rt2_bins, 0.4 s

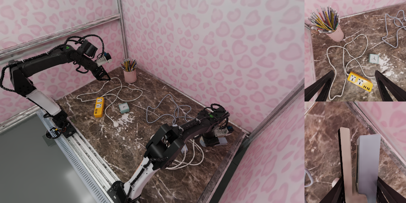R 493 -429 80, 29 -21 -93, -65 -76 -3, 56. L 348 260 233, 55 -15 -82, -26 -97 0, 94. Camera 1 -466 826, 48 46 -75, 69 -73 0

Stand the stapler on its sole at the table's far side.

0 128 128 129 129 128 128 214 128 128 128 128 128 128 0
